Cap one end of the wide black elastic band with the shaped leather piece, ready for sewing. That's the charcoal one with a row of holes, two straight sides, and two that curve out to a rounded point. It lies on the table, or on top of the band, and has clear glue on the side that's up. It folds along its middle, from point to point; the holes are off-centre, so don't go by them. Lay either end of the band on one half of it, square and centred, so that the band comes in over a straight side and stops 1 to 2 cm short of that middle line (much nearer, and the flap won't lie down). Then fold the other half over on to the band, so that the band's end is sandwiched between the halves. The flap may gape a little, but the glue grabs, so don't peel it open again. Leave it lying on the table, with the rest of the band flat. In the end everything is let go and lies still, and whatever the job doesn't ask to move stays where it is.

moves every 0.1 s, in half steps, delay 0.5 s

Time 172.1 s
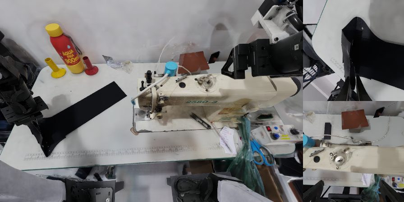C560 R557558308496587549600500508092 L397619291478594476562533571009

L501500496
hold
hold
hold
hold
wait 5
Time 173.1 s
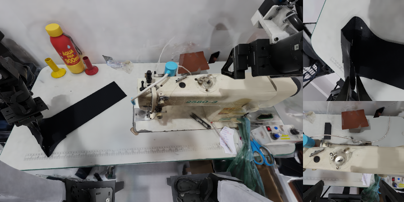C560 R557558308496587549600500508092 L398620291479595475562533571009

hold
L503504503497500501492
L506510507
L511520511493500506492
L516528515491500507492
L521538517486500509492
L521548517484500509492
L518548515486500509492
L513542511488500508492
L508532507491500507492
L505524504492500505492
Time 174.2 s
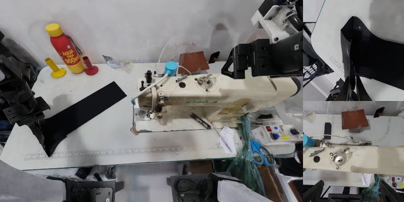C560 R557558308496587549600500508092 L400621292477594474561535571009

L503520503492500503492
L503520503492502503492
L504520506492502503492
L504518506493502502492
L502514505
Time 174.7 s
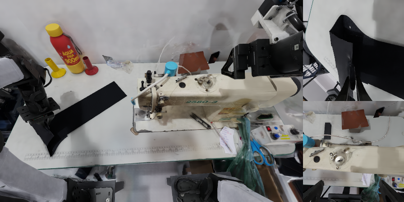C560 R557558308496587549600500508092 L402625293474592470559540570009

L499506504
L498500506
L498500506
L499500504
L499498504
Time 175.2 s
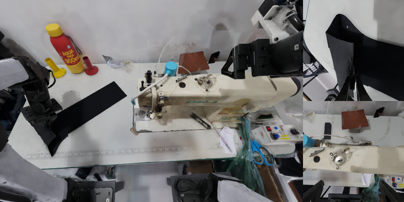C560 R557558308496587549600500508092 L402628293474591467559542568009

L499498504
L499498504
L499498504
L499498504
L499498504
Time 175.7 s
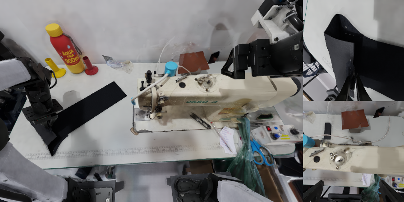C560 R557558308496587549600500508092 L402628294473590467559543568009

L499498504
L499498504
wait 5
L498504499
L496508499500504500492
L494510498
L496510494496508499492
L495510490494510498492
L496510488494510498492
L499510485494506498492
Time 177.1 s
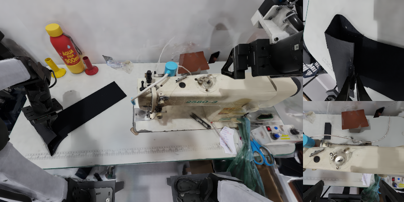C560 R557558308496587549600500508092 L402628295472591468559542569009

L501510481492504499492
L502508479492502499492
L502508479493502497492
L504510480493502497492
L505508483494502498492
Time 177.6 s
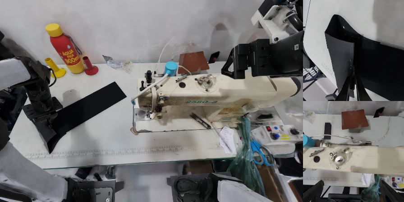C560 R557558308496587549600500508092 L401628297471591471562541567009

L502506488
L500502494
hold
hold
hold
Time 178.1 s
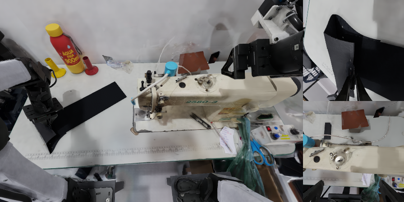C560 R557558308496587549600500508092 L401629295471591469563543565009

hold
L499498502500502500492
L499498502500506500492
L501496503500510500492
L501496503500512500492
L499494504502512501492
L499490504504512501492
L500488504504510501492
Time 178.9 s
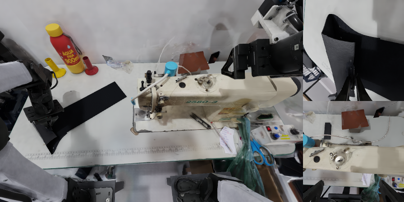C560 R557558308496587549600500508092 L401630294471590469564543564009

L500486506504506501492
L500488506
L500488506
L500488506
L500488506
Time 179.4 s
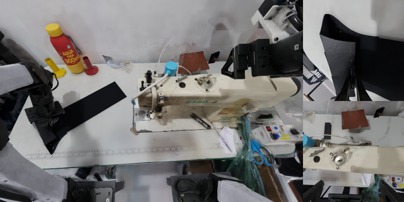C560 R557558308496587549600500508092 L401631294470590469568543560009

L500492504
L500496504
hold
hold
hold
